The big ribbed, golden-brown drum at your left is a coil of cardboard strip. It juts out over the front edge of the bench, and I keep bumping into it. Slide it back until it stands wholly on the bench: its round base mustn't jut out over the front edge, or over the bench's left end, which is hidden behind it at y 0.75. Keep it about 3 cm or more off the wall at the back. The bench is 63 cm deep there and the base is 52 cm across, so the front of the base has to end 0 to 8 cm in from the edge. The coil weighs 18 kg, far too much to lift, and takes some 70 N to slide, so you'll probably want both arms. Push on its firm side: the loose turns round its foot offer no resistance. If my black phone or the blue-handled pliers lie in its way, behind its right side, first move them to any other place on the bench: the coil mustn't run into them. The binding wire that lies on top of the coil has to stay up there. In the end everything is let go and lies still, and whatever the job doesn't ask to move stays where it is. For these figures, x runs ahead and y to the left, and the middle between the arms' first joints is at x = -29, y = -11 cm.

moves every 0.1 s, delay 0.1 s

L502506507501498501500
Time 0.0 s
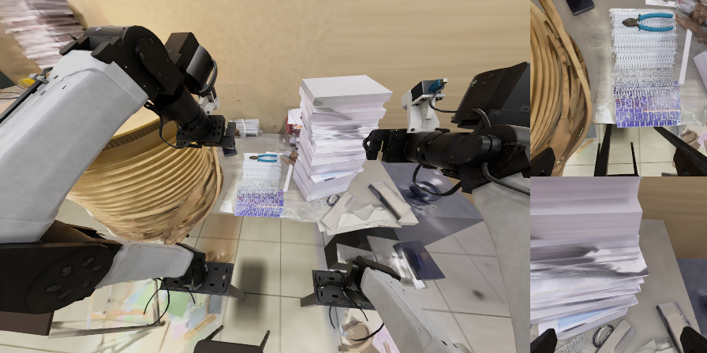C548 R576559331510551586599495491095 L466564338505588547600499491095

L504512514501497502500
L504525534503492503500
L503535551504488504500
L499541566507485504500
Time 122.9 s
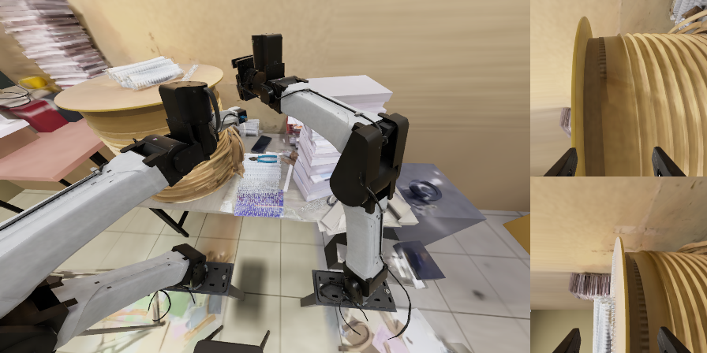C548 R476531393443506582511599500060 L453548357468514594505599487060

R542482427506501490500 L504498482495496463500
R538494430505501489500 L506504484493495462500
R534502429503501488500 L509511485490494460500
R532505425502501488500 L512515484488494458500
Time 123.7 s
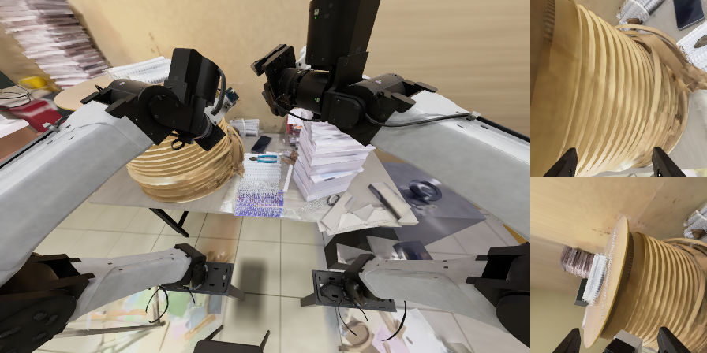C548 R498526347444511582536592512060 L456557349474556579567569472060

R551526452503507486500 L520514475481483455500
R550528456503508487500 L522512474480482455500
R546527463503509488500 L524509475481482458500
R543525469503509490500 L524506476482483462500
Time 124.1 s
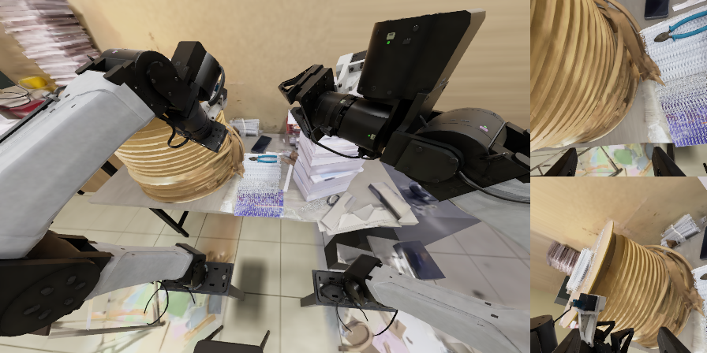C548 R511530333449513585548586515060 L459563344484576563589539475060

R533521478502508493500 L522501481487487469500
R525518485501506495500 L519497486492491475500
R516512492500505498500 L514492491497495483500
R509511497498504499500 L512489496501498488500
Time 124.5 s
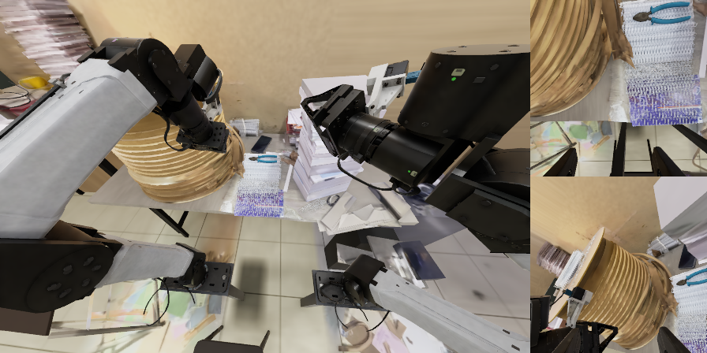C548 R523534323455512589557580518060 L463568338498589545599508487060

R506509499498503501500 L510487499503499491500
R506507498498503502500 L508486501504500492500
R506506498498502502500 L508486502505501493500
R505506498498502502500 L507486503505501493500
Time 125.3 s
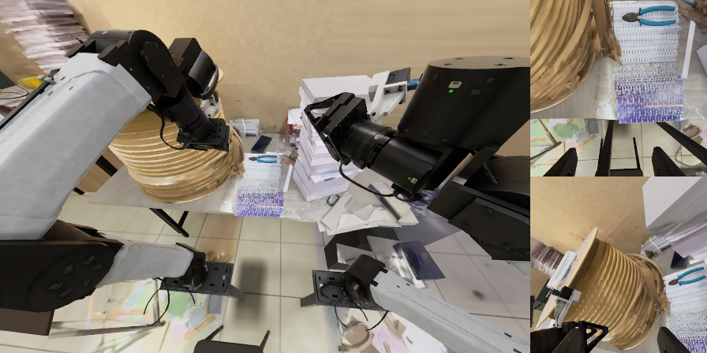C548 R524537323458514590559580515060 L466566337505589545599500489060

L500497501
hold
hold
L499502500
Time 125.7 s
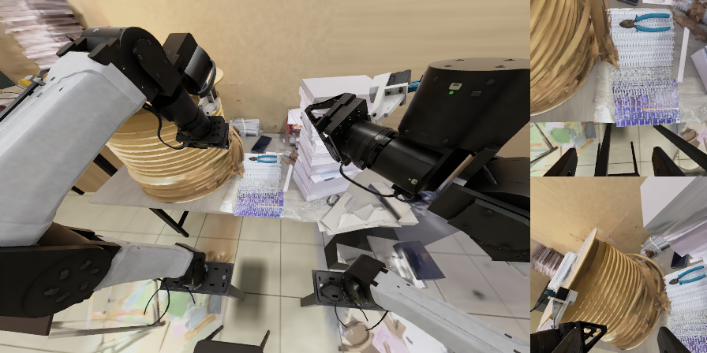C548 R525537323458514590558580514060 L466564337507588547599498489060

L499503500
L499503500
L500503500
L500503499
L500503499
L500502499
L500502500
hold
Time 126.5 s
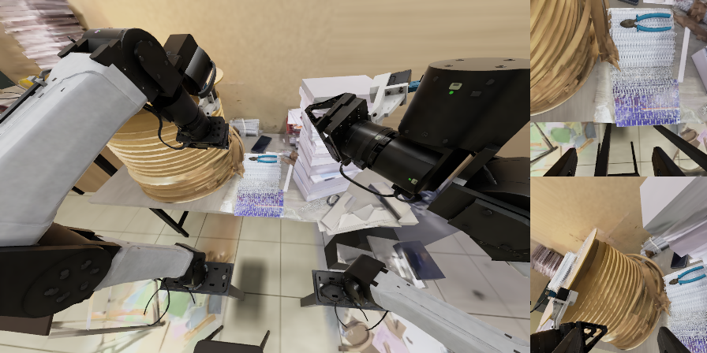C548 R525537323458514590558580514060 L466564337506588547599498489060

hold
hold
hold
hold
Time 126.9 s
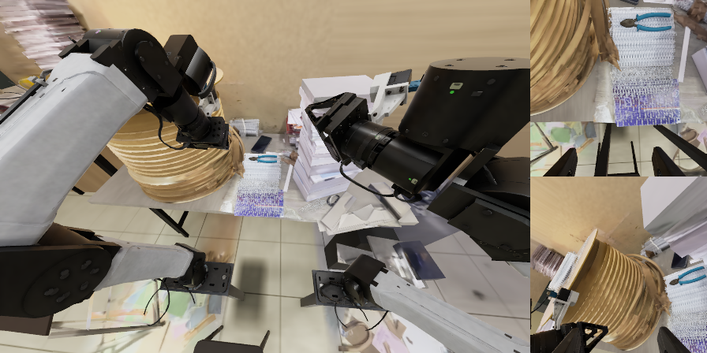C548 R525537323458514590557581514060 L466565337506588547599499489060

hold
hold
hold
hold
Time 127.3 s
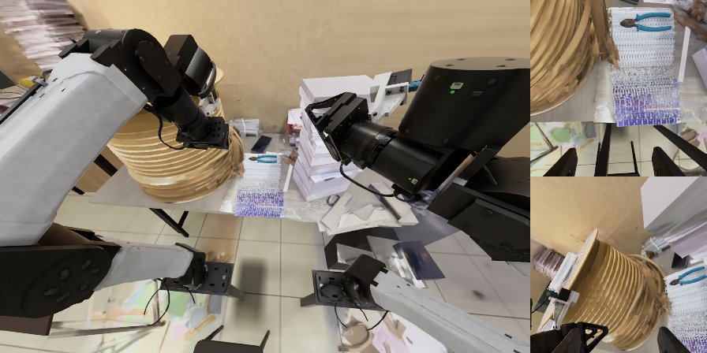C548 R525537323458514590557581514060 L466565337506588547599499489060

hold
hold
hold
hold
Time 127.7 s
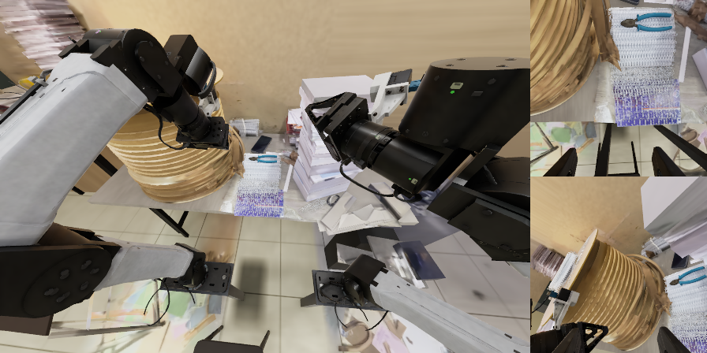C548 R525537323458514590557581514060 L466565337506588547599499489060

done
